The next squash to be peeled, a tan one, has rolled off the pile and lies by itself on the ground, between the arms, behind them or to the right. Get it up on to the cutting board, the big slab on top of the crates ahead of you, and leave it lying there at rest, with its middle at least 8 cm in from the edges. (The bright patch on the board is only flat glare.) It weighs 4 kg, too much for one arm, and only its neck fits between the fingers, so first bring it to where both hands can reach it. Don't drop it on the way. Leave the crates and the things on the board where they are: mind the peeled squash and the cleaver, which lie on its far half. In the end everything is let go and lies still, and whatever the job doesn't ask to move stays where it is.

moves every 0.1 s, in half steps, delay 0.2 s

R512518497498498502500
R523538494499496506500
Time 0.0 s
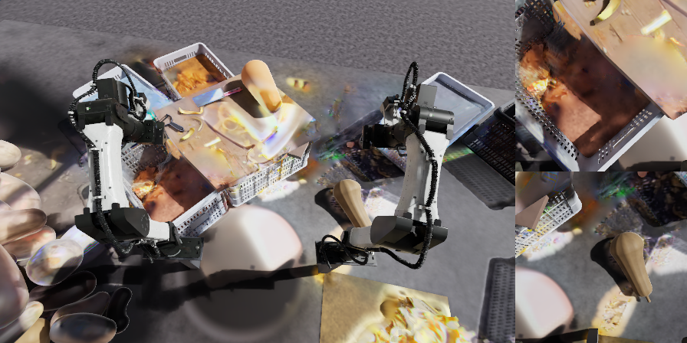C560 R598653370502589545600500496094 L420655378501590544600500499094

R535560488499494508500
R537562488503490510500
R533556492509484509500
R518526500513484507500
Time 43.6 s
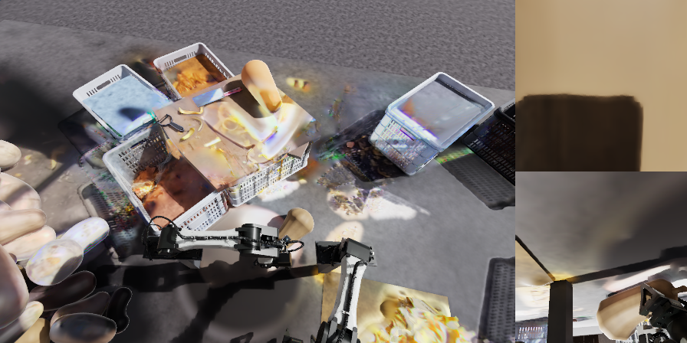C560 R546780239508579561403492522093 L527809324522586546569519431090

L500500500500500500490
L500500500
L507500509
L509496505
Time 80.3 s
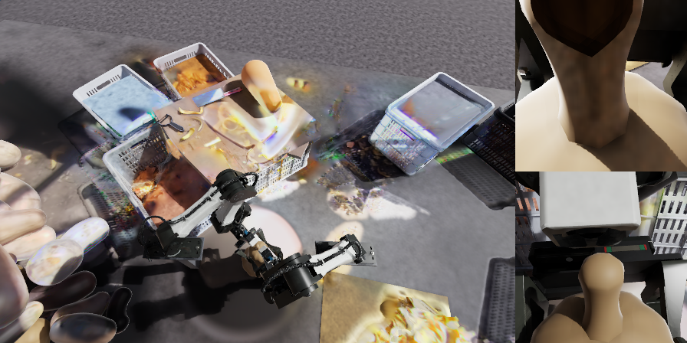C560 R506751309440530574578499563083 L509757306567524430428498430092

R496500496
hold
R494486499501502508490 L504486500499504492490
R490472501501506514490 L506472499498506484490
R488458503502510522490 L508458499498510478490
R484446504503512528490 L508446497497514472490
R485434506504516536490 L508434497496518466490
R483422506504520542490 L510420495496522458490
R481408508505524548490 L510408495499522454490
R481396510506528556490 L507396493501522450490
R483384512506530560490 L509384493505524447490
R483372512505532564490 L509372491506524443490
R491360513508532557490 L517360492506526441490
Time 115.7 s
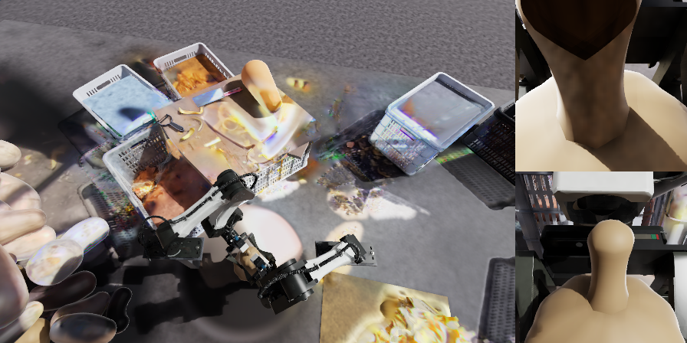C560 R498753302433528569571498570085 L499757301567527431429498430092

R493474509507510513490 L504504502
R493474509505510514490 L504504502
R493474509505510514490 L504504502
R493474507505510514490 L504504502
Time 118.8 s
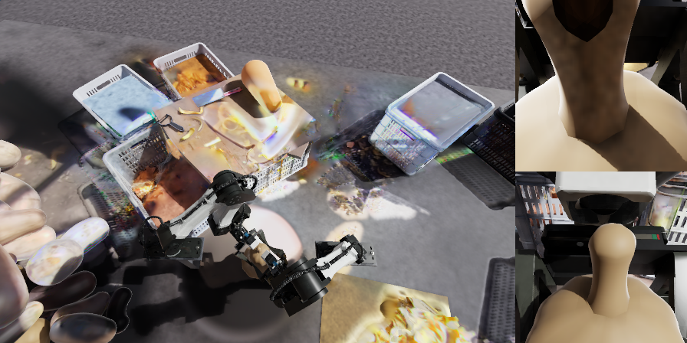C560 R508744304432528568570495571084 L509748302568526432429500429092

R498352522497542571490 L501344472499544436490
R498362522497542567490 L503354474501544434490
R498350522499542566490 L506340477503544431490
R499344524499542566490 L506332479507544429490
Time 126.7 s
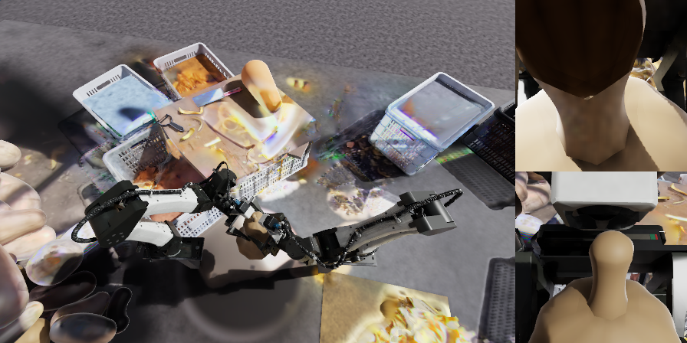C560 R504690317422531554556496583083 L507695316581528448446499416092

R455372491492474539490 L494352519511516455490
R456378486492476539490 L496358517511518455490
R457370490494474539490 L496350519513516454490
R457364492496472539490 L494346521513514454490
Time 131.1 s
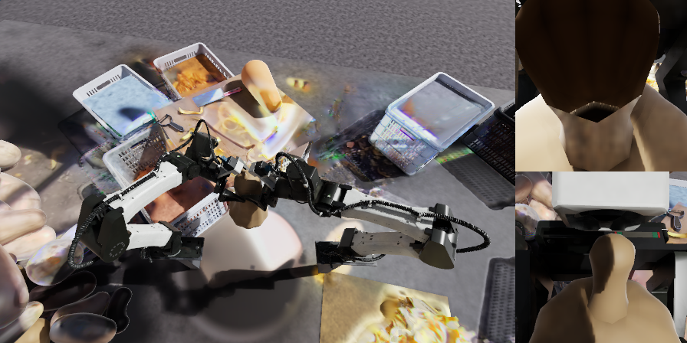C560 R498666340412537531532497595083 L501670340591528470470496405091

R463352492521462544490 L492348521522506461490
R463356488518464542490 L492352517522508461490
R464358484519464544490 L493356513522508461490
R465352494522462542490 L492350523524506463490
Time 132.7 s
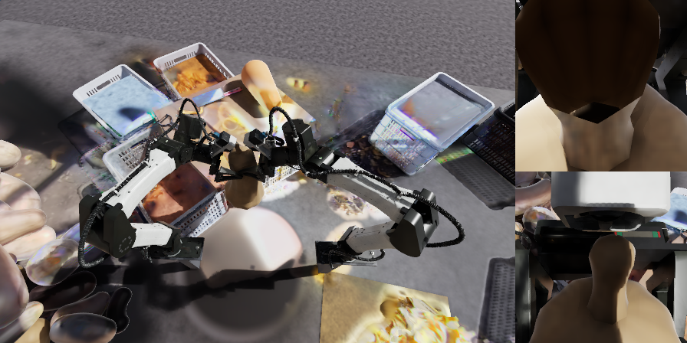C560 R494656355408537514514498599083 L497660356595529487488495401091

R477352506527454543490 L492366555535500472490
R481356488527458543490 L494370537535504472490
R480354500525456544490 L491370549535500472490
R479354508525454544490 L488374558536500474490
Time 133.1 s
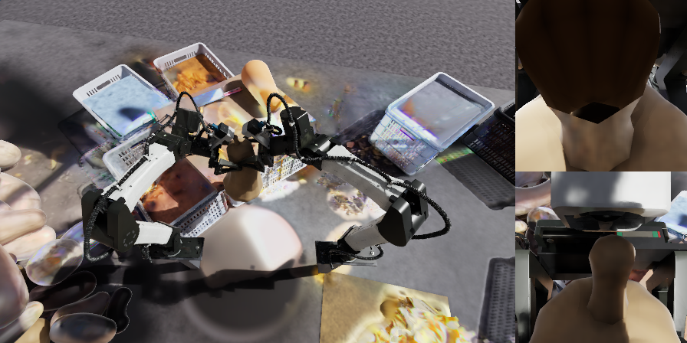C560 R493654362408537509509498600083 L496658362596529492494495400091

R480356498525454546490 L489378549536500474490
R482354504527454545490 L488378556537502474490
R484356486527458545490 L492382537538504476490
R487356475525458546490 L493382527536506476490
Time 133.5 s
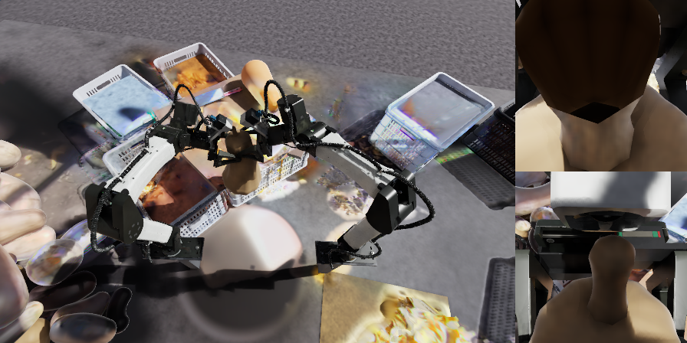C560 R491652368407538504504499600083 L495656369596529497498494400091

R490358465525460548490 L495384515538508476490
R490360459523460548490 L497384508536508476490
R490360459523460546490 L497384508536508476490
R490360459523460546490 L497384508536508476490
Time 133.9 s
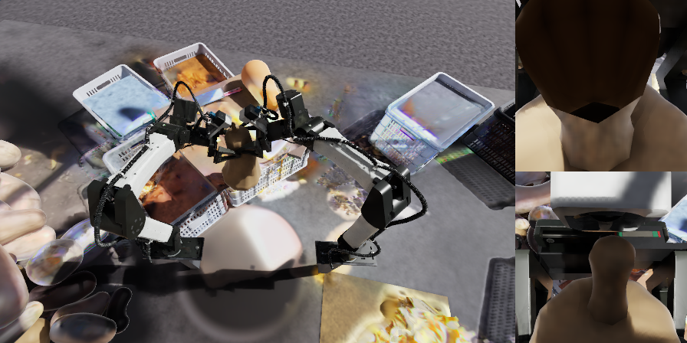C560 R491652372407538503502498600083 L494656373596528499500496400091

R488360479523458546490 L491388529534506476490
R483364496523454546490 L487396548532504479490
R483376512523454544490 L484410562530504479490
R486394516522454540490 L485430566528504483490
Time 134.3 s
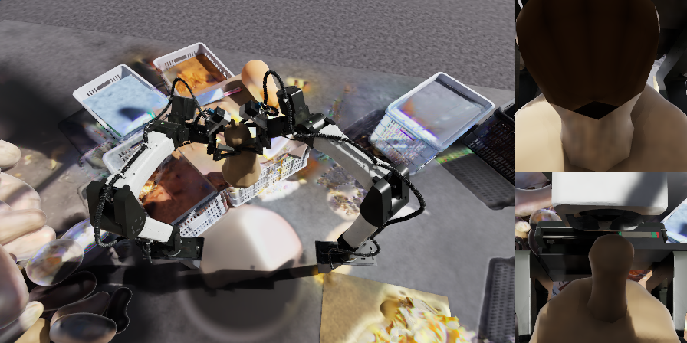C560 R490648374407536502501497600083 L493652375596527500501496400091

R487410511520454536490 L486444560527506485490
R489416507518456534490 L486450556525508485490
R490416503518456534490 L487446550525508485490
R490416499515458533490 L486440544525508487490
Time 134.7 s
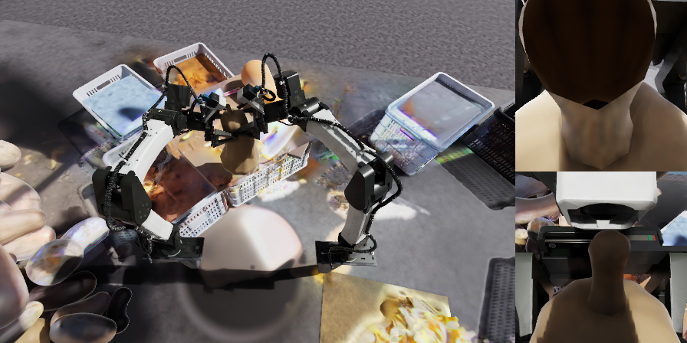C560 R488645385406533499498496600083 L491649386597524505505498400091

R489416493515458533490 L486440538525508487490
R489420489513458533490 L485442532525508487490
R490432485513460533490 L487456530527508487490
R490442483513460533490 L489468527527510487490
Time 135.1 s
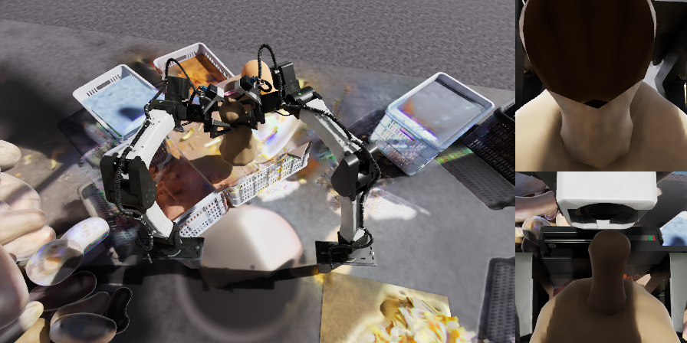C560 R486646394406533497496496600083 L489650395597524507507498400091

R490458483513462533490 L492482523525510487490
R490466483514462535490 L494490521525510487490
R492470479516462535490 L495494515527510487490
R489474475516464535490 L495498511527510487490
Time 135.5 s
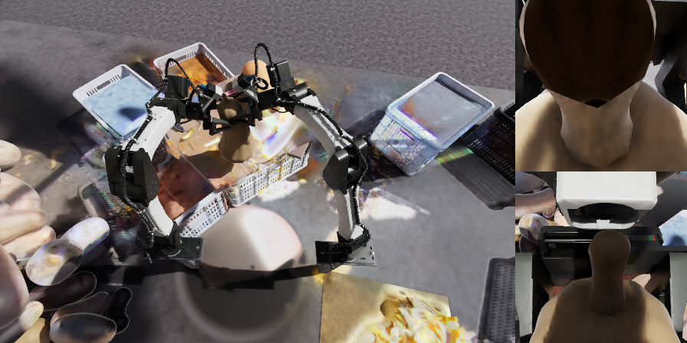C560 R484650401406534496494496600082 L487654401597523508509498400091

R489478471516464535490 L495502507525510487490
R489484471513464533490 L498508502523510488490
R489494475507470527490 L498512504515506492490
R490500477500474522490 L500512504510502497490
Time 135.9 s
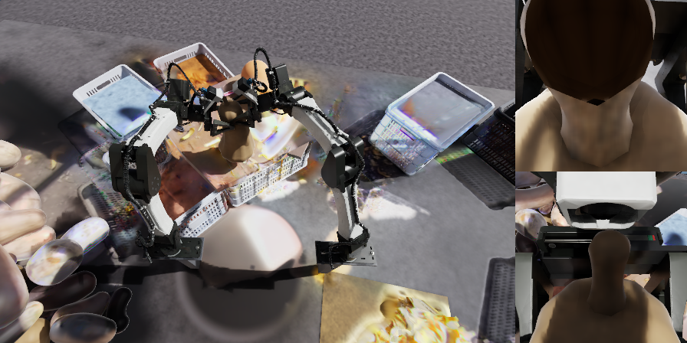C560 R483655404406533496494494600082 L486660404597523509509500400091

R491486475500476522490 L502498500510504497490
R492492477498478518490 L502500500508500501490
R494498477498480516490 L502504500506498503490
R494504479495482515490 L500510502505498506490
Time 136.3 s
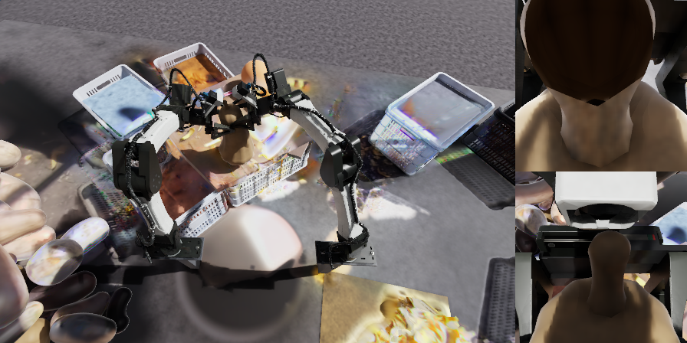C560 R483660405406534496494496600082 L486665406597523509510498400091

R494504479495484515490 L502508502505498506490
R494506481493484513490 L502508502503498506490
R494512481493486511490 L500512502503496508490
R494516483491486509490 L500518502501496508490
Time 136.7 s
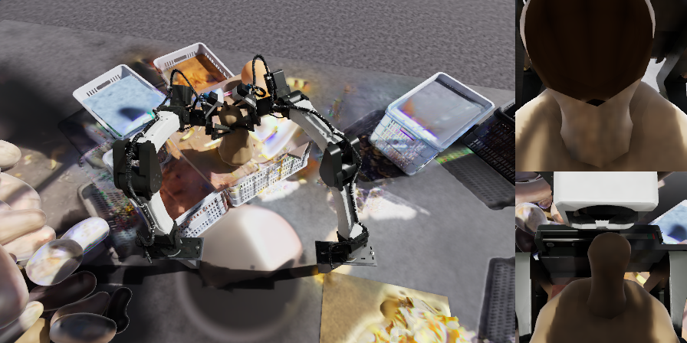C560 R483662405406535495494497600082 L486666406596524509510497401091

R494524483491488509490 L500522502499494510490
R494528483489488507490 L500526504497494512490
R494534485488488505490 L498532504497494512490
R494534485488488505490 L498532504495494513490
R494534485488488505490 L498532504495494513490
R494534485488488505490 L498532504497494512490
R494534485488488505490 L498532504497494512490
R494534485488490505490 L498532504495494513490
R496534484488490505490 L500530504497494512490
R496532484488490501490 L500530502497494512490
R498532482490492497490 L498530502497494512490
R498532484491494495490 L498530502497494512490
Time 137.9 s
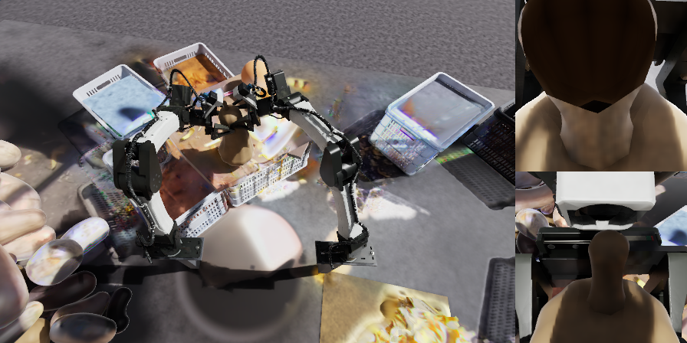C560 R482662405405531494493497600082 L485666406596525510511497401091

R498532484491494495490 L498530502497494512490
R498532484491494495490 L498528502497494512490
R498532484491494495490 L498528502497496510490
R500532484491494495490 L498528502499496510490
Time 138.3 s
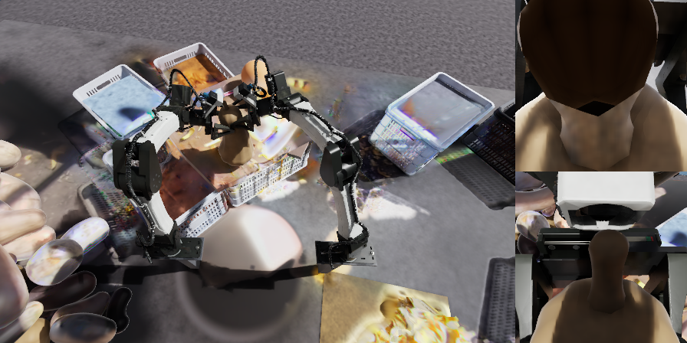C560 R482662406405530494492498600082 L485666406596525511512496401091

R501530486491496493490 L498526502499496508490
R499530486491496493490 L498526504499496508490
R499530488491498493490 L498526504499498506490
R501530490491498493490 L498524504
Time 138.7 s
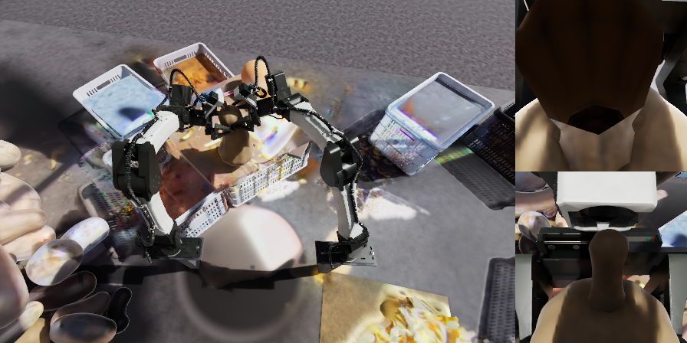C560 R482662405405530493491497600082 L485666406596527511513497401091

R503530494491498493490 L498524504
R503530494489498493490 L498524504
R501528494489498493490 L498522504
R501528494491498493490 L498522504
R501528494491498493490 L498522504
R503528494489498493490 L498522504
R503528494489498493490 L498522504
R503528494489498493490 L498522504
R501528492489498493490 L498522504
R501528494491498493490 L498522504
R501528494489498493490 L486522503496498502514
R503528494489498493490 L474522501
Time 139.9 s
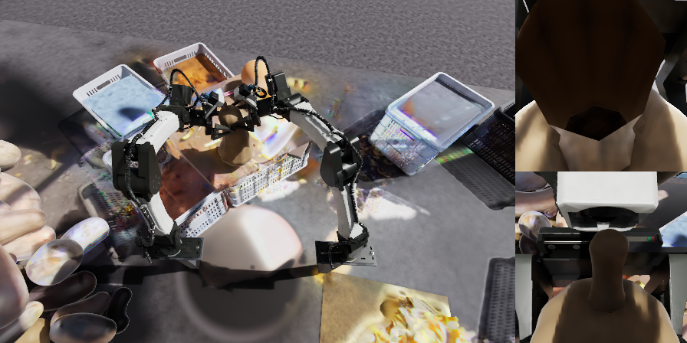C560 R482662405405530492491497600082 L485666406595528512513497401091

R503528494489500493490 L451522497
R502528496489500493490 L429522493488496501500
R502528498489502493490 L403512492482490500500
R506528499487502491490 L385506492480484498500
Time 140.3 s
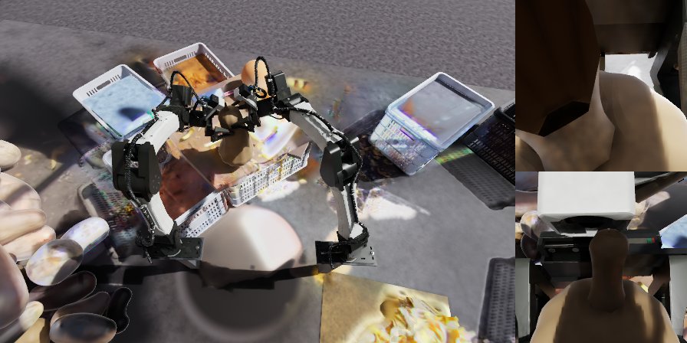C560 R482662404405529491490496599082 L485667405595528511510504401094

R517528506485504493490 L383502496477482494500
R528526513481504494490 L369490500475472495500
R539524522479506494490 L360484503473466495500
R549522529477510492490 L356478505473460495500
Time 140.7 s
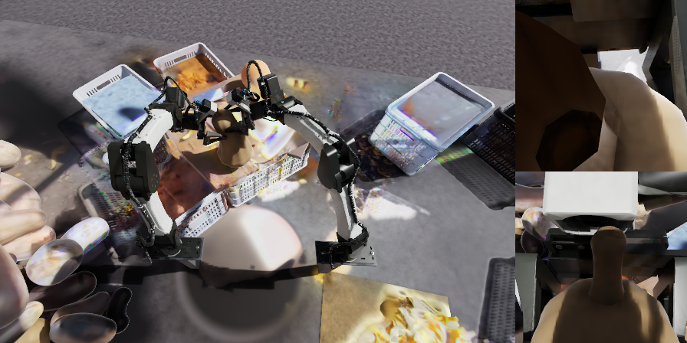C560 R476662400405530490486491599082 L478668401595529508505509401095

R552520535475512493490 L394470507481470492500
R546522537475516489490 L456462479480484486500
R538522536477518488490 L485458467478490480500
R532522533477518488490 L477456468478488478500
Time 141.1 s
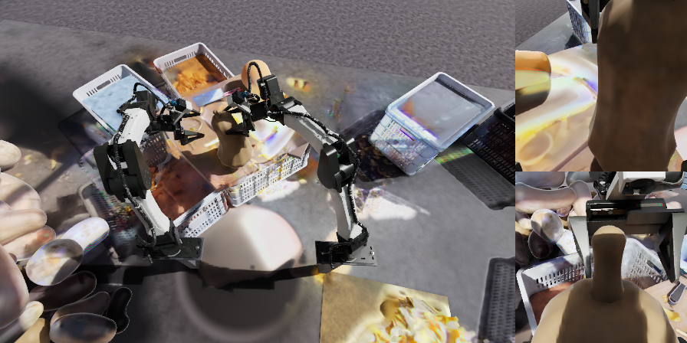C560 R477662399405528485482489598082 L456670405590535525524509403095

R525524532476518486490 L475458468476486478500
R523522530478518486490 L475466470473486477500
R521524528478518486490 L481468470473488477500
R519524526480518486490 L485468469473488475500
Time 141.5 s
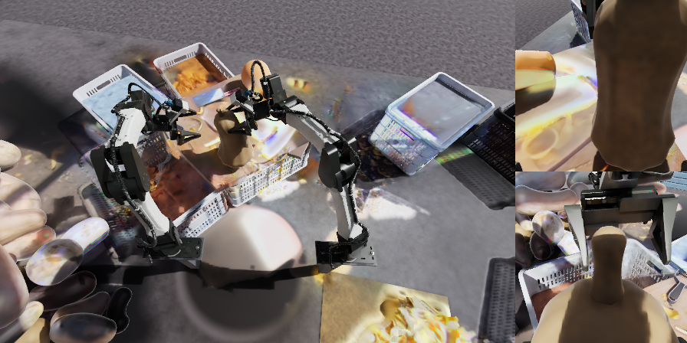C560 R479662400405527485482490598082 L453667404589535528526512404095

R519524526480518486490 L487468469473488475500
R519524526480518486490 L487468469473488475500
R519524526480518486490 L491470471473488475500
R519524526480518486490 L495474472473490475500
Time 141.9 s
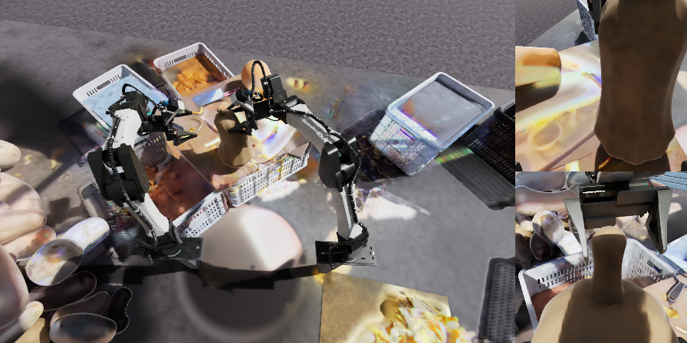C560 R479662400405527485482490598082 L450666403588536531528512405095

R519524526480518486490 L499474474473492475500
R519524526480518486490 L502476478473492475500
R519524526480518486490 L500476478473492475500
R517524526480518486490 L500476478473492475500
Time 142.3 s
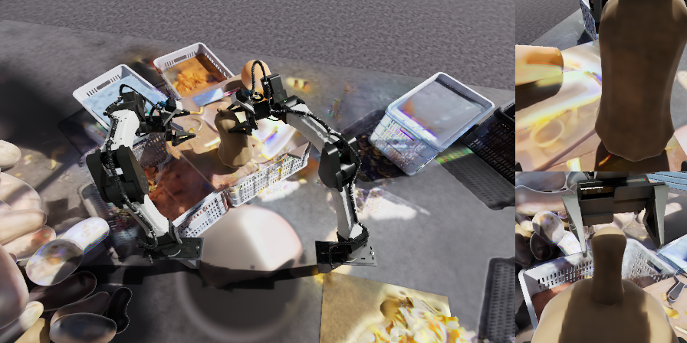C560 R479662400405527485482490598082 L449666402588536532530512405095

R517524526480518486490 L502476480475494474500
R517524526480518486490 L508476483479496476500
R517524524480518486490 L509480489484498480500
R517524524480518486490 L508484495488498485500
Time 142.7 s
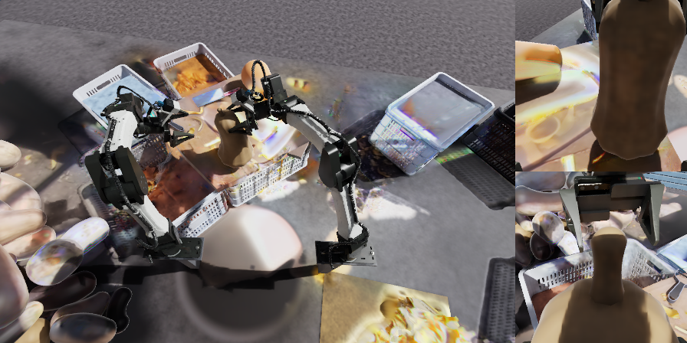C560 R479662400405527485482490598082 L448665401588535533532508406095

R517524526480518486490 L504490500493498491500
R517524524480518486490 L502494502
R517524524480518486490
R517524524480518486490
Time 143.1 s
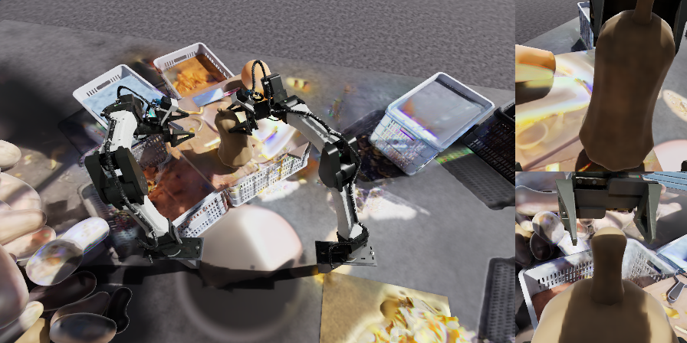C560 R479662400405527485482490598082 L449663399590530531533498406095

R517524524480518486490
R517524524480518486490
R517524524480518486490
R517524524480518486490
